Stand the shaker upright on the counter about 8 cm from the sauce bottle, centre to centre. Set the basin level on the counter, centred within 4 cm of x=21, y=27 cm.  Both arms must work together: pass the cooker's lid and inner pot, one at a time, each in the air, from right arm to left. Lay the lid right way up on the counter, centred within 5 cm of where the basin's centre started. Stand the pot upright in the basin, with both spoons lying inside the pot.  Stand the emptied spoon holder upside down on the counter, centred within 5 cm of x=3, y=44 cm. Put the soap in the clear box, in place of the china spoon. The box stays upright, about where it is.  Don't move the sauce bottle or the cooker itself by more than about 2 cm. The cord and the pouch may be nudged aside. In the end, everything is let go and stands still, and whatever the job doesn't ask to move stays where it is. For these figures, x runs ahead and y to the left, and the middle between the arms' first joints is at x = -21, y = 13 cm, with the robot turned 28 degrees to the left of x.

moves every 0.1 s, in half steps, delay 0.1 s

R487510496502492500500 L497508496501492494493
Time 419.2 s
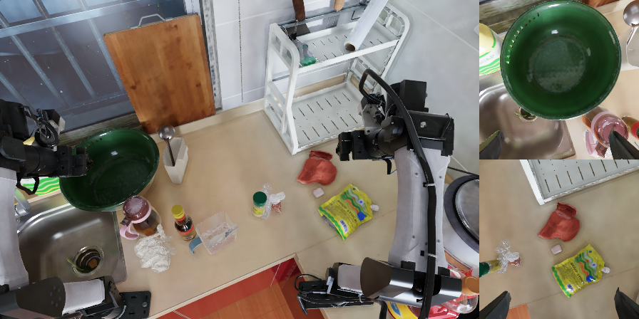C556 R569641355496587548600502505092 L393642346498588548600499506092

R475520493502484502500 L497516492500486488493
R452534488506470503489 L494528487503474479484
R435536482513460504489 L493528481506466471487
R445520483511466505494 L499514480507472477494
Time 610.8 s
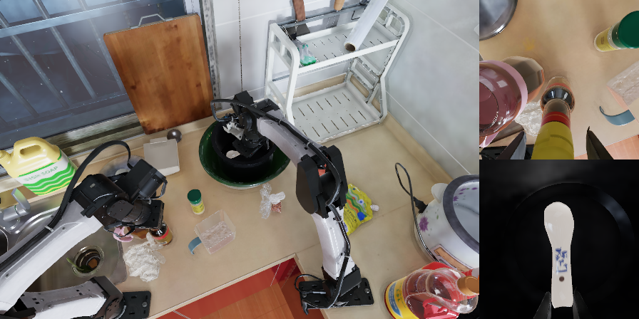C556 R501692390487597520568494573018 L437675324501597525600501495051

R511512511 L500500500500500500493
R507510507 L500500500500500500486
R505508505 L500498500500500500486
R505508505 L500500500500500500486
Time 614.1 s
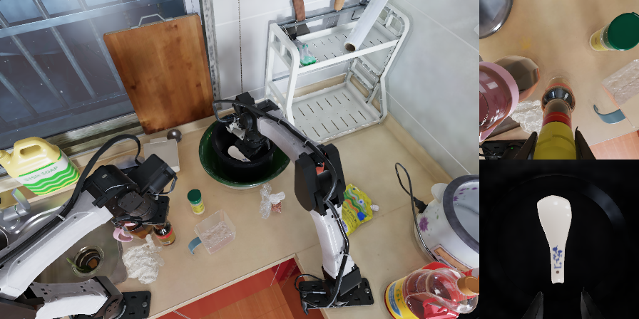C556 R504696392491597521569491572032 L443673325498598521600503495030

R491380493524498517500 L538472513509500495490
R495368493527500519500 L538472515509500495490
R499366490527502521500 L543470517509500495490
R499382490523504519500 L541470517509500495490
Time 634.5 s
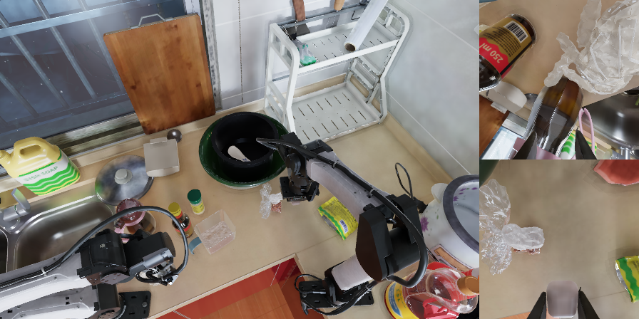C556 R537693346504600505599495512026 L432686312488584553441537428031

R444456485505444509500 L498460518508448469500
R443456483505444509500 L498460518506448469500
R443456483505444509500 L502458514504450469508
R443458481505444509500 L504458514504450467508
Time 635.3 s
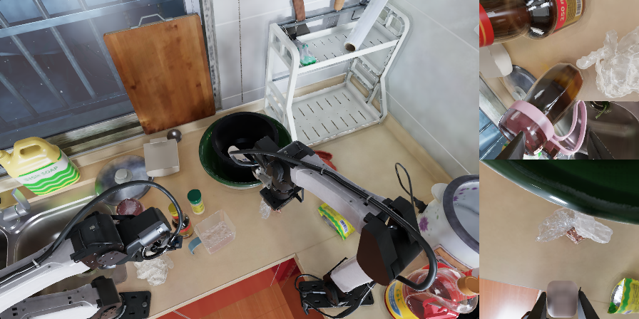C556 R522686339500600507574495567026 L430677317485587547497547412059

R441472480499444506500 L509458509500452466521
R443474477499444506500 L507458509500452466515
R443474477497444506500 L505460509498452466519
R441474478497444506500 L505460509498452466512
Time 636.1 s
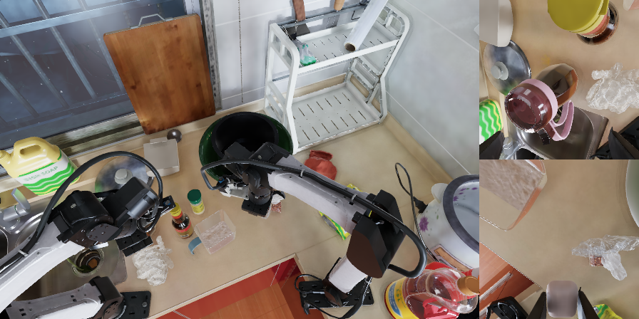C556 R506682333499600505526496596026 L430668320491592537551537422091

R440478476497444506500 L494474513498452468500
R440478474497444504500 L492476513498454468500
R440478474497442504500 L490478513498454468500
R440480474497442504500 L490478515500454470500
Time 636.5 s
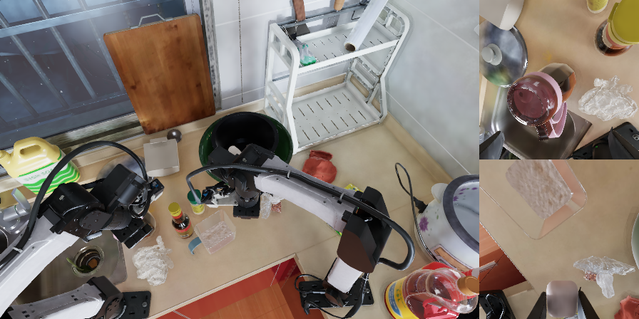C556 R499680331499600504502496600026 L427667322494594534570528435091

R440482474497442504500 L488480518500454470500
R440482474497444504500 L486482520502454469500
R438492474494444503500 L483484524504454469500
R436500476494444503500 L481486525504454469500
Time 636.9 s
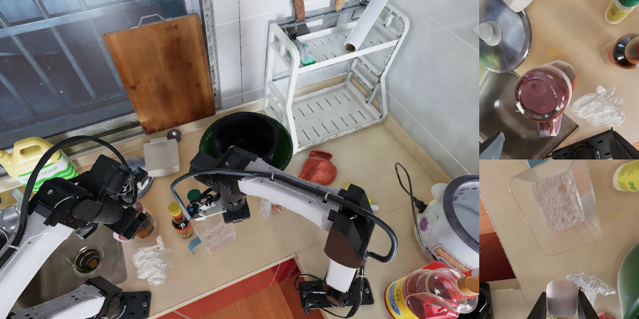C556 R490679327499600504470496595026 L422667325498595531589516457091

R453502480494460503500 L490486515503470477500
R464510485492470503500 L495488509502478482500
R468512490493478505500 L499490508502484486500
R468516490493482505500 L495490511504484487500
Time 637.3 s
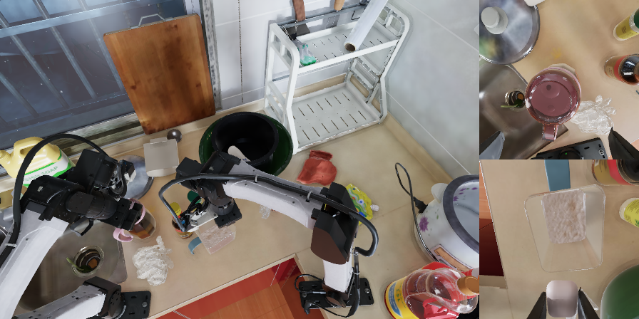C556 R486682326501600502455498589026 L420667326502595530595508469091

R466516488493484505500 L497490510505486489500
R468512488495488507500 L497492508503488492500
R470508490495490507500 L497492506503488494500
R472506490495490507500 L497492506503490494500
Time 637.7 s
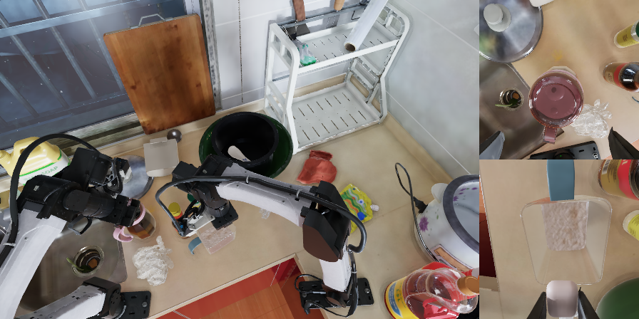C556 R483686326502600502448500586026 L419667327504595531597504476091

R474508489493490505500 L497494506503490494500
R472508490493492505500 L497494506501490494500
R472504490493492507500 L497494504501490494500
R474496489495494509500 L499494504501492496500
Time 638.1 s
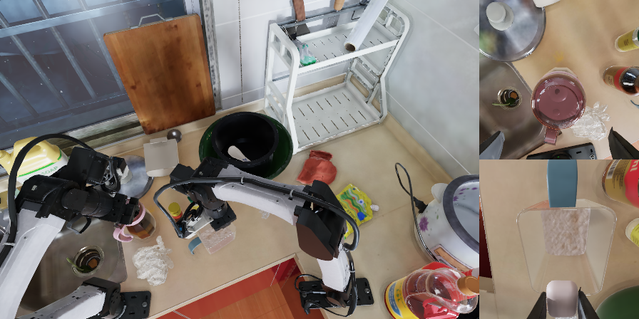C556 R482689326504600500446502584026 L418667328505595531598502480091

R476490489495496509500 L501496504501496496500
R478490489495498509500 L501496504
R479490491495498509500 L501494504
R481490490495498509500 L500496502
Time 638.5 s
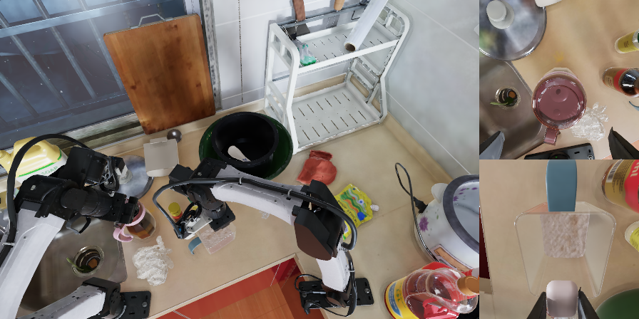C556 R481689326504600500445502583026 L418667328505595531598501481091

R480490488495498509500 L501496504
R480490488495498509500 L501496504
R481490490495498509500 L500496502
R481490490495498509500 L500494502
R480490488495498509500 L500496502
R480490488495498509500 L501496504
R480490488495498509500 L500496502
R481490490495498509500 L500494502
R480490488495498509500 L501516506494498501500
R483492492497498506500 L503538510484498502500
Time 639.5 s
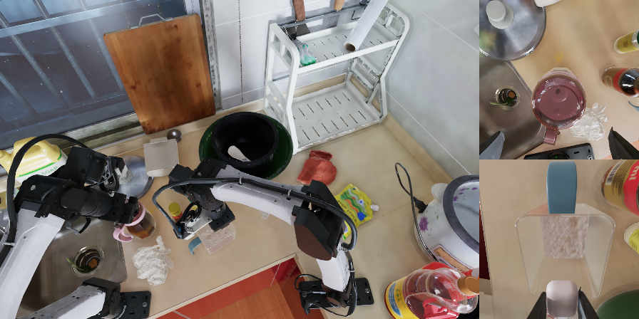C556 R481689326503600500444502583026 L418667328505595531598501481091

R485492494497500506500 L504556512480498503500
R485492494497500506500 L503558510482498502500
R487492494497500506500 L503538506488498502500
R487492494497500506500 L503528504492498501500
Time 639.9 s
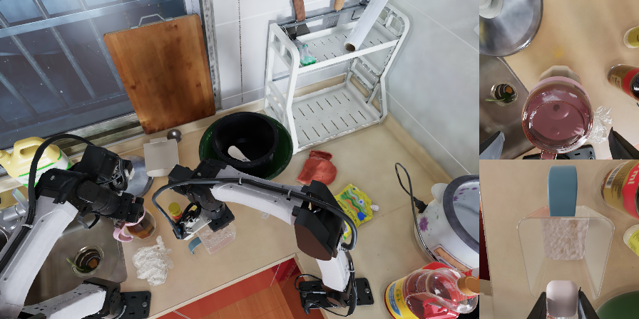C556 R480689326502600500444502583026 L419676329503598521598501480091

R487492494497500506500 L503526506
R487492494497500504500 L503528506
R487492496 L503526504
R489494495 L503522504
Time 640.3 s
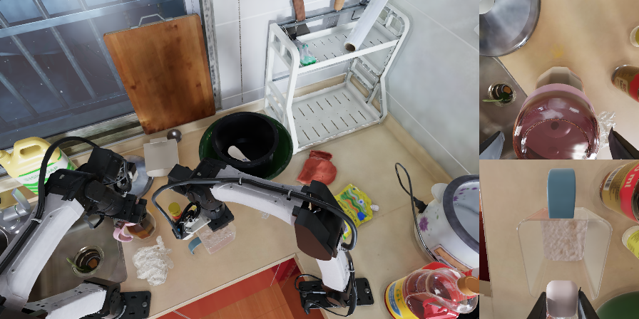C556 R480688326501600499444501583026 L419680330503598520598501480091

R495498495 L502514502
R495498495 L502512502
R495498495 L503514504
R495498495 L503518504
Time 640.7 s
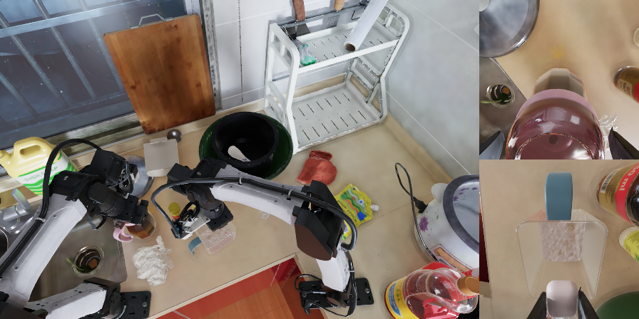C556 R479688326501600499444501583026 L419682331503598520598501481091

R495498495 L503516504
R495498495 L502510502
R497498494 L502506502
hold
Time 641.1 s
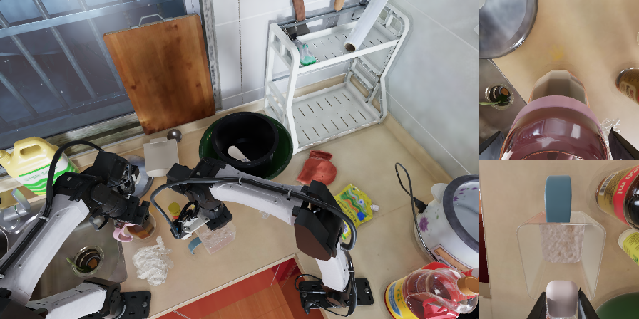C556 R478688325500600499444501583026 L419684331503598520598501481091

hold
hold
hold
hold
L500500500498498500494
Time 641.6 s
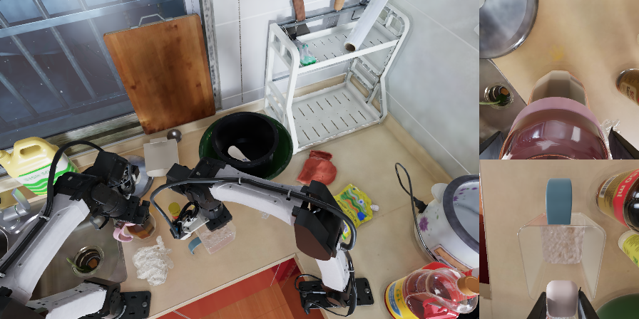C556 R478688325500600499444501583026 L419684331503598520598501481091

L500500500498498500494
L500500500500500500488
L500498500500500500488
L500496500500500500488
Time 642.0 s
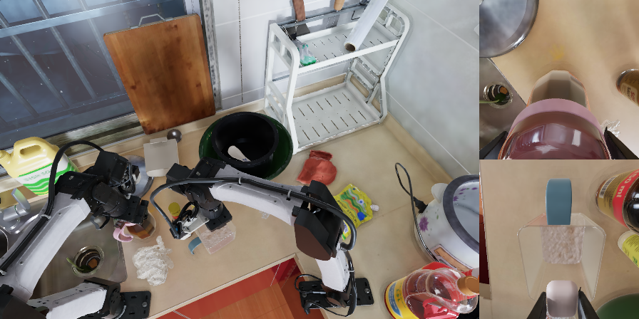C556 R478688325500600499444501583026 L419685331503598519598500482076

L500496500500500500488
L500496500500500500494
L500496500500500500494
L500496500500500500494
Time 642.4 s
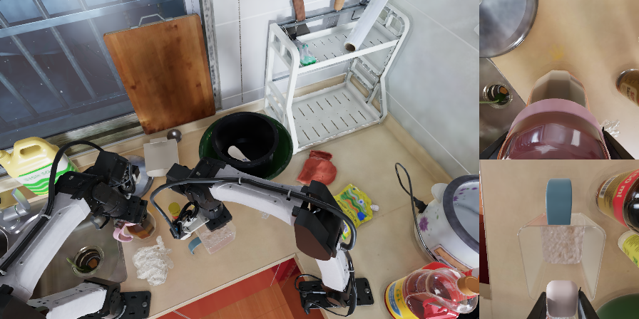C556 R478688325500600498444501583026 L419685331503598519598500482076

L500496500500500500504
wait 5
L500496502
L500496502
L500496502
L502496502
L503496504
L501496504
R500524500 L503490504
R500546500 L505484505
R504564497 L509480509
R509566495 L512480513
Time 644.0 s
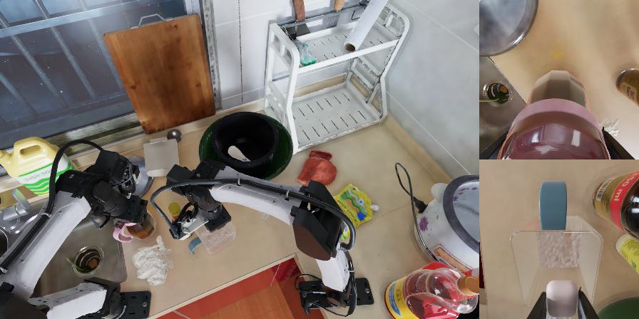C556 R477692326498600499444500583026 L419685331502599516599500483076

R511550494 L512480513508502499500
R511544494 L512482515508502499500
R509540495 L514482518508502499500
R509542495 L515484520508500499500
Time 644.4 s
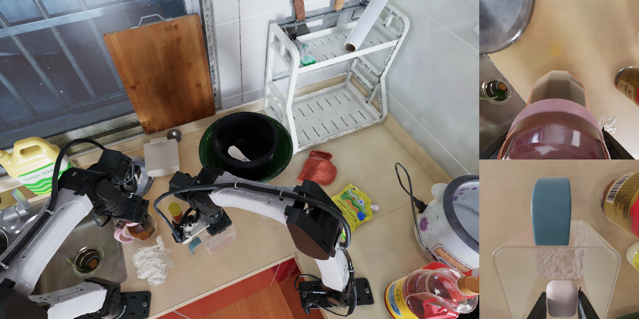C556 R477698326498600499444500583026 L421685331502599515598500483076

R509542495 L514486518510500499500
R509538495 L512488517510500499500
R509530495 L510488517510502499500
R511528494 L506492515510502499500
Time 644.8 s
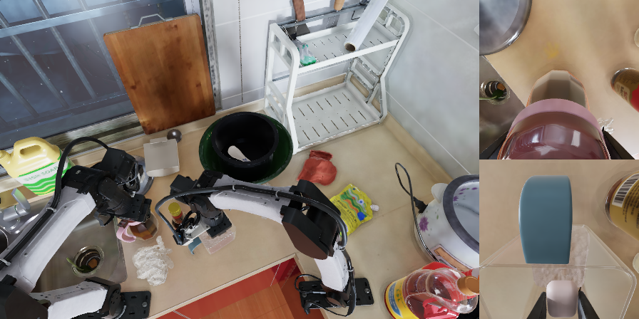C556 R477702326499600499444500583026 L422685331502599515599500483076

R509528495 L506494515510502499500
R509532495 L506498513508502499500
R509532495 L504500512508502499500
R511528494 L503498510508502499500
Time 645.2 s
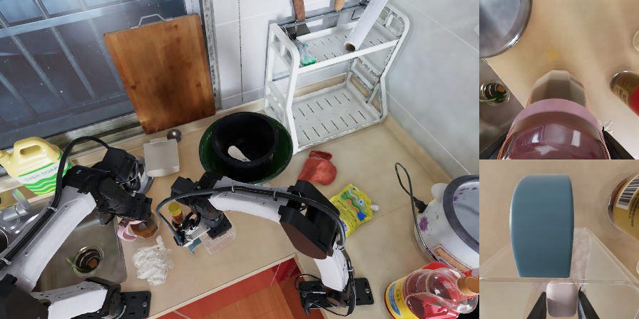C556 R477704326499600499444500583026 L422685333503599516599500483076

R511520494 L503498508506502499500
R509516495 L503498504
R509516495 L503498506
R509516495 L503498506
R509516495 L503498506
R509516495 L503498506
R509516495 L503498506
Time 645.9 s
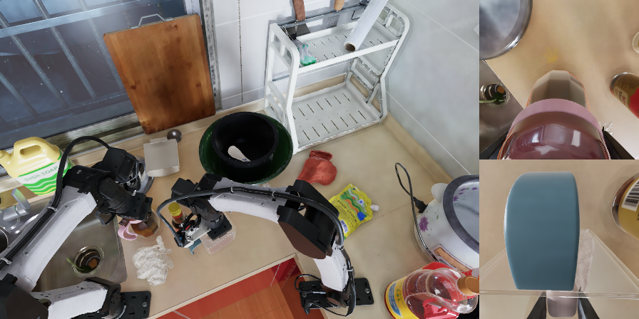C556 R478705325499600499444501583026 L422685333503599517599500483076

R508512497 L503498504
R504506499
hold
hold
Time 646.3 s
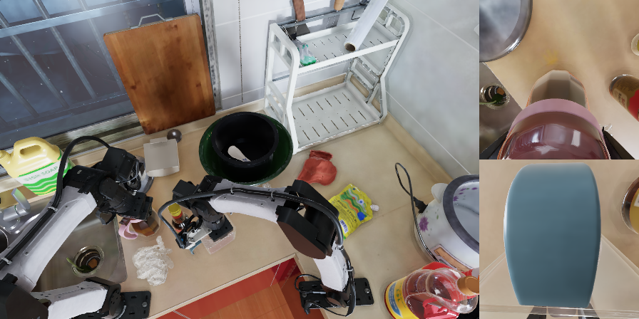C556 R478706325500600498444502583026 L422685334503598518599500483076

hold
hold
hold
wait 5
R500500500500500500514 L500498500502500500514
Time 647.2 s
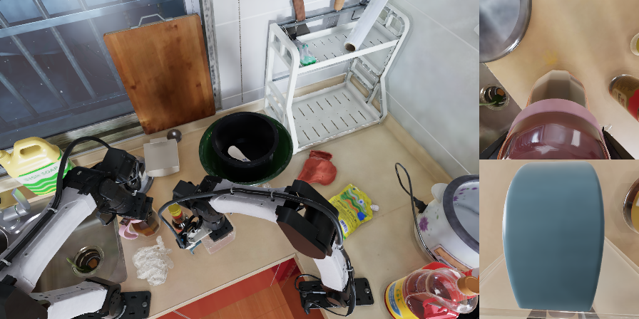C556 R479706325500600498444502583026 L423685333503598518598500482076

R500500500500500500506
L500500500500500502495
L500508498494500503488
L498510498494500503493
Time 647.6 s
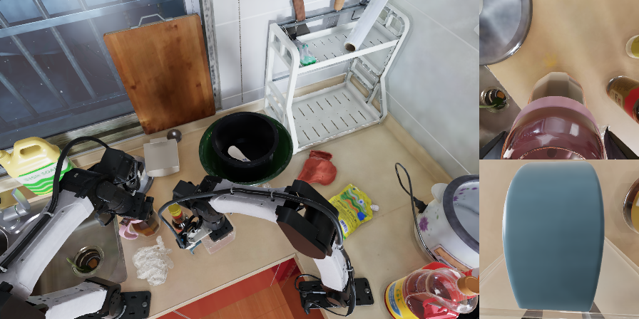C556 R479706325500600498444502583032 L423683334504598521598500482080

L498510498494498503500
L498510498494498501500
L498510498494498501500
L500510498494500501500
L498510498494498501500
R498484502 L498510498494498503500
R496466503 L498510498494498503500
R491438505 L498510498494498501500
R483412510503500506500 L498510498494500501500
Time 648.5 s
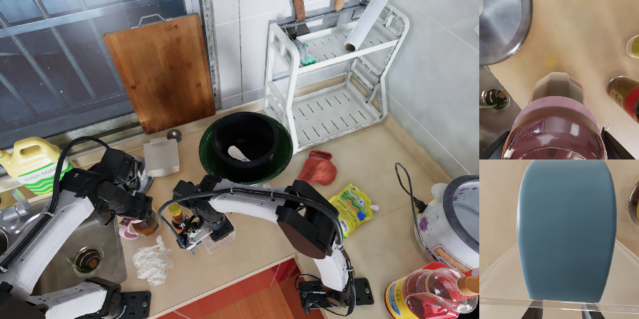C556 R480704324503600497444504583032 L423683334504598521598500482076

R481428513505500507500 L498510498494500501500
R485424510505500509500 L498510498494498503515
R493412507503500506500 L498510498494498503515
R489420509505500507500 L498510498494498503508
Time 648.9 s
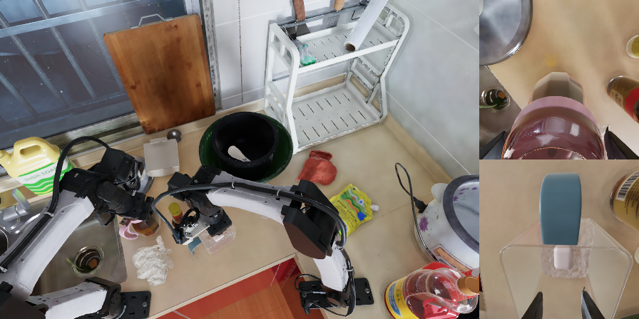C556 R479694324504600496444505583032 L423683334504598521598500482090

R491420509506510515500 L498510498494498501500
R508420503504522518500 L498510498494498501500
R516416500505534524500 L497486494494498501500
R518410500508544531500 L496460488494498501500
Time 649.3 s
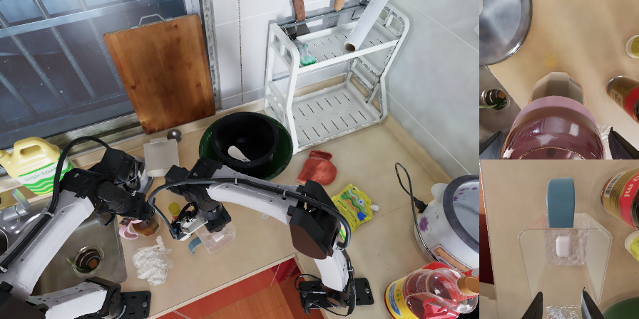C556 R479688324501600497448503585032 L423683333504598521598500482091

R530422498506550529500 L498436486496502503500
R532436500504552528500 L501426492502504502500
R534444502503552526500 L508444483503518510500
R535442504503554526500 L511462476504532516500
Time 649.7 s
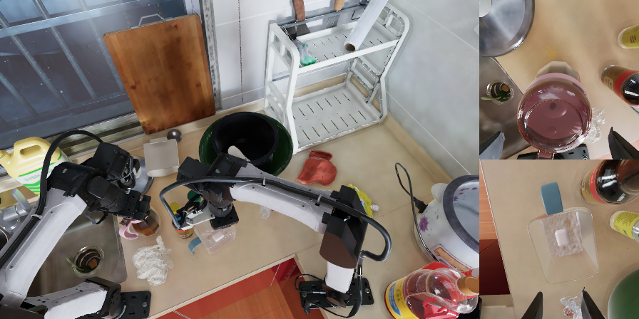C556 R482678324487599502468494594032 L423674330503598520598501480091

R538438509504554528500 L512480472505540522500
R538438513502554528500 L509486475505544524500
R541438517502554528500 L507492475505544526500
R541440517501554526500 L505498475506544528500
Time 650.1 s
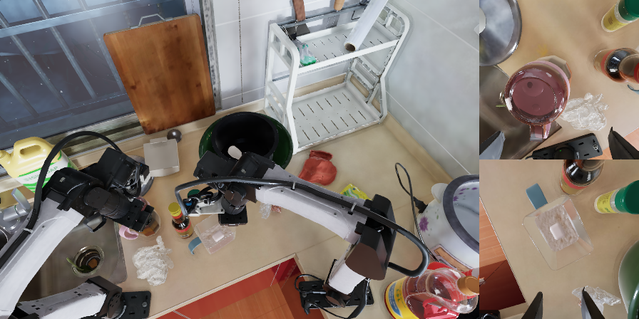C556 R488671325476597508497490599032 L427669324501597524589510456091

R543440521503554526515 L503504475504544530500
R546440524504554528515 L499512474502544532500
R549440532504554528520 L497520474500544534500
R551438536503554526514 L495522476500544534500
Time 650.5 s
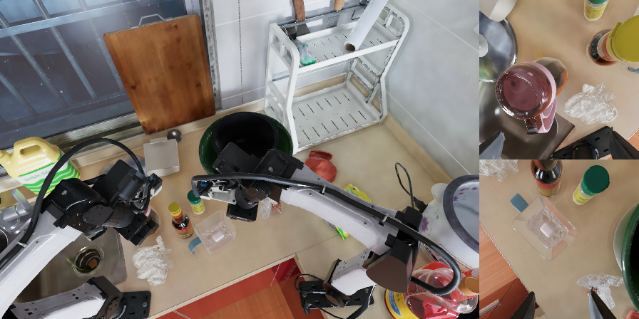C556 R494664328467593517523491597053 L431668320498595530574522436091

R552438540503552526520 L495522480502544534494
R554438541505552526514 L494524483502544534494
R556436545505552526512 L494526485502546534488
R557434547506552528506 L494528487504546534488
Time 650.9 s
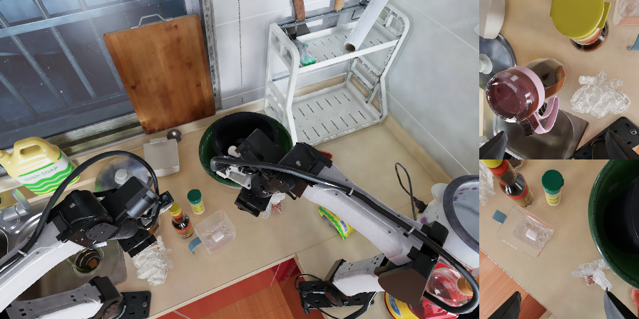C556 R502657335464589526549494587075 L432671316494594534553532421081

R550436544505546526500 L497528490504546532488
R541436537507538523500 L497528494506546531488
R528440527509528521500 L497530496506546531488
R523444519510522517500 L496534497506546533488
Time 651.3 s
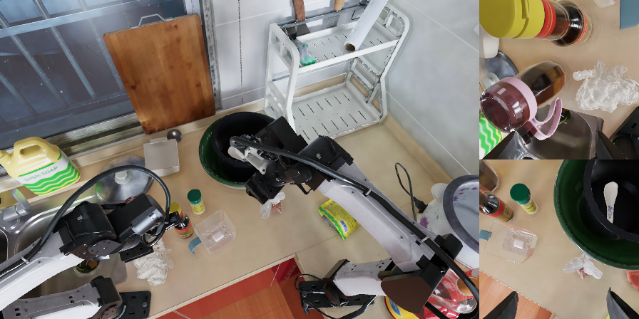C556 R509653342464587533566499575078 L433674314493592539528540412062

R515450510510514515500 L496534499506546533488
R511454507510508513500 L494534499506546533488
R509458505509506511500 L494532499506548533491
R506458503511504509500 L494532499506548533495
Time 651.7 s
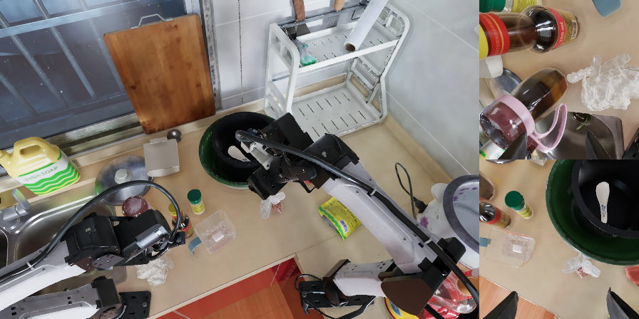C556 R510652342463586534569501572078 L434678313494589545501545411045

R506458503511504509500 L496532499506548533500
R506458503511504509500 L494532499506548533500
R506460503511504509500 L494532499506548533500
R506460503511504509500 L494530499507548535500
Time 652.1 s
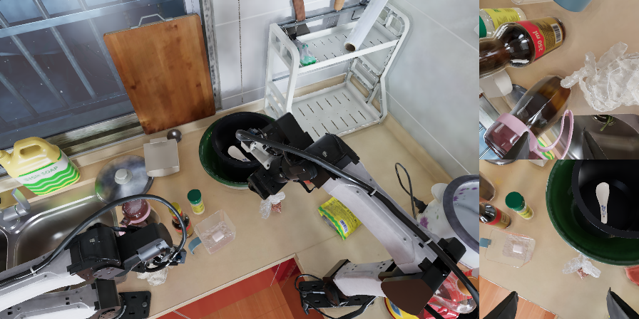C556 R510652342463586535569501572078 L435682312496587550474547416044

R506460503511504509500 L496530497509550535500
R506460503511504509500 L496528497509548535500
R506460503511504509500 L492522501506534528500
R506466503509504507500 L492520503505530526500
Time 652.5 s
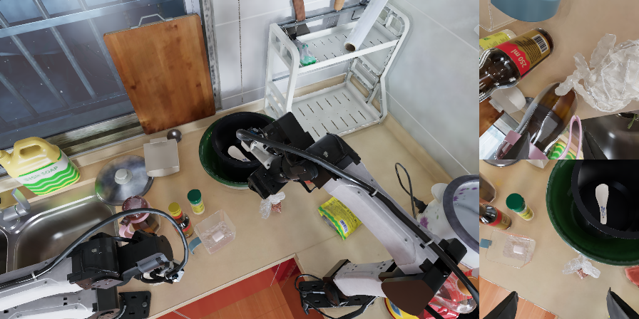C556 R510651342462585536569501572078 L436685311499584554452546426044

R506480503506504503500 L492522501505532526500
R504494503 L492522499505532526500
R504500503 L492522497506534528500
R504500503 L494524497506536529500
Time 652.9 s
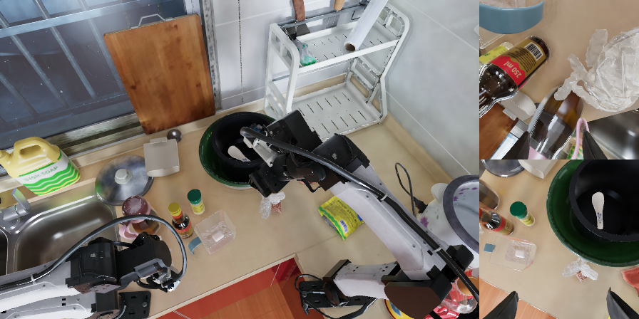C556 R510647342460583539570501571078 L437687310502583556438545436044

R504500503 L494522499506530528500
R504500503 L492518501505520522500
R504500503 L490514503502510516500
L490512503502504514500
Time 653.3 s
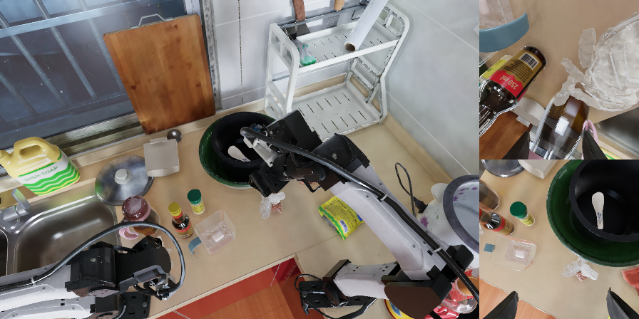C556 R510647342460583539570501571078 L437689310505582557426541447044

L490512503502502512500
L490512503502500512500
L490512501499500510500
L490512501499500510500
L490512501499500510500
L492512501499500510500
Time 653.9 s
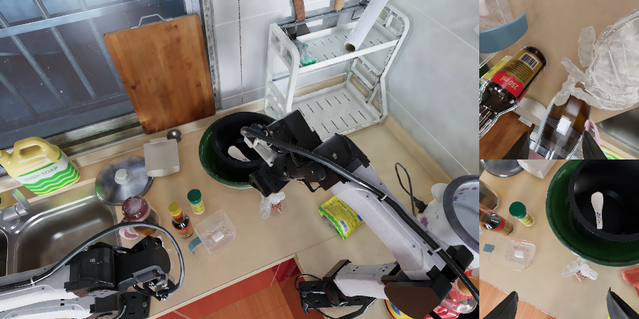C556 R510647343460583539570500571078 L437689310505581558425541448044

L490512501499500510500
L490512501499500510500
L490512501499500510500
L490512501499500510500
L491526511499498510500
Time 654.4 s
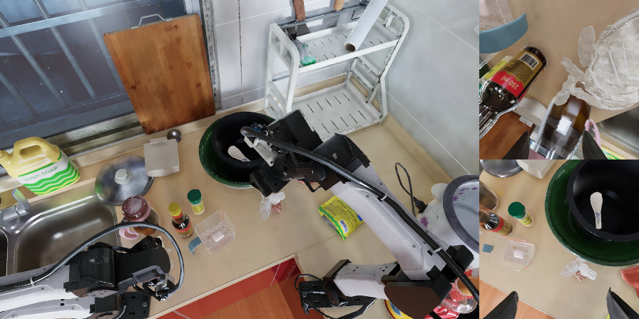C556 R510647343460583539571500571078 L437689310505581558425541449044

L493538523499498508500
L490548528499500510494
L487548524498502512494
L487538512496504513500
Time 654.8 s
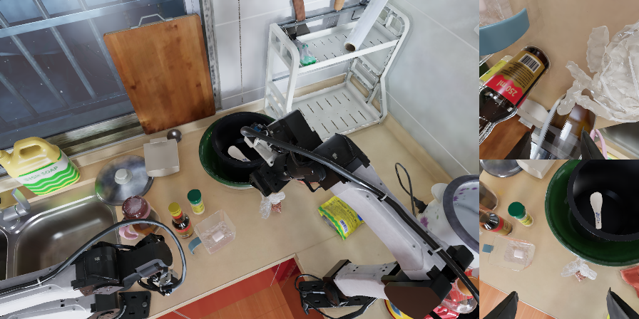C556 R510647343460583539571500571078 L438694314505580560426544449039

L489532509494504513500
L491532509493502509500
L491534509493500509500
L489534508493500511500
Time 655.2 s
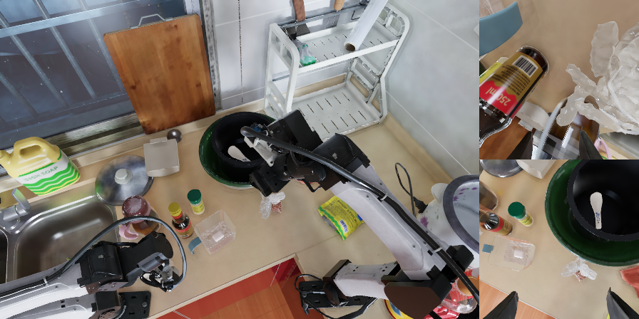C556 R510647343460583539571500571078 L438696316505580560425543450038

L491532505493500509500
L491530505493500509500
L491530505493500509500
L489530506493500509500
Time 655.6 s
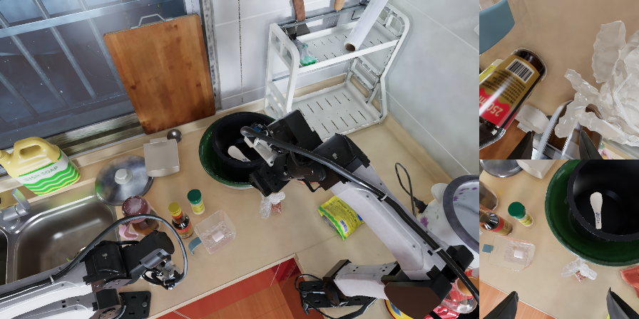C556 R510647343460583539571500571078 L438699318505580560425543450038

L488526502493500507500
L490522497493500507500
L489520495493500507500
L489520495493500507500
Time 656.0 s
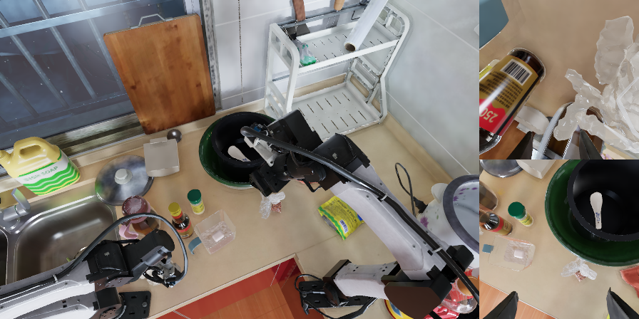C556 R510647343460583539571500571078 L438700319504579561424542450038

L489518495493500507500
L491518495493498507500
L491518495493498507500
L491518495493498505500
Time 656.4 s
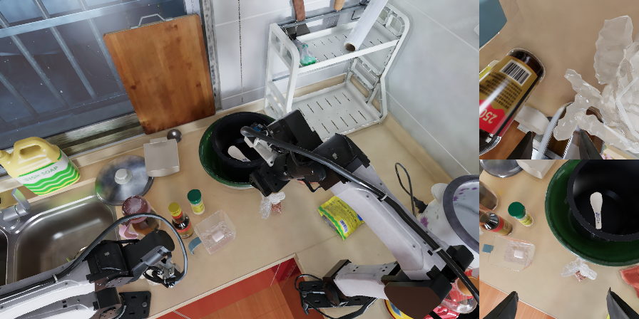C556 R510647343460583539571500571078 L438700319504579561424542451038

L491518495493498505500
L491518495493498505500
L491518495493498505500
L491518495493498505500
L491518495493498505500
L491518495493498505500
L491516493495498505500
L493514493495500505500
L493512493494500503500
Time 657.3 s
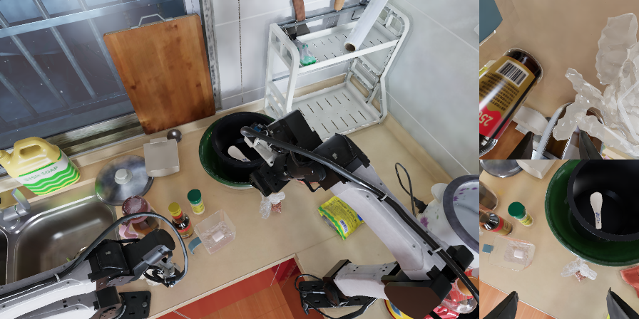C556 R510647343460583539571500571078 L437701319503580560424541450038

L495510495
L495508495
L497508494
L497504496
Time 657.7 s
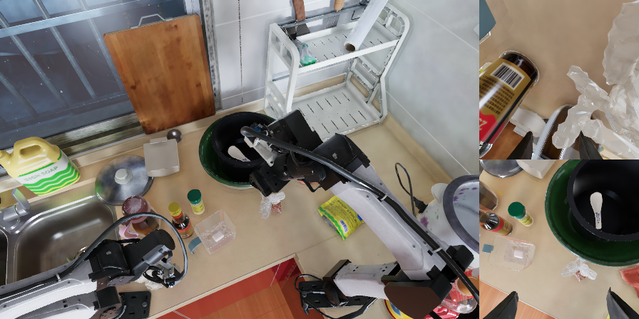C556 R510647343460583539571500571078 L437702319503581559424540449038

L498502498500500502495
L498500500500500502495
L498500500500500502492
L498498500500500502492
